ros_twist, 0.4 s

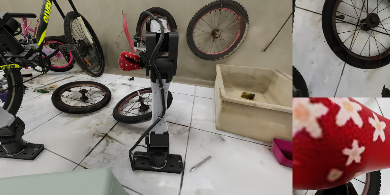R 392 -219 302, 41 41 -82, 80 -59 11, 23. L 274 356 327, 50 2 -87, 1 -100 -2, 92. Camera -331 -301 494, 87 9 -48, 10 -100 -1

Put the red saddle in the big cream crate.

right_twist: {linear: {x: 0.009, y: -0.218, z: 0.057}, angular: {x: 0.14, y: -0.13, z: -0.73}}
right_gripper: {position: 0.000}
left_twist: {linear: {x: 0.000, y: 0.000, z: 0.000}, angular: {x: 0.00, y: 0.00, z: 0.00}}
left_gripper: {position: 0.092}
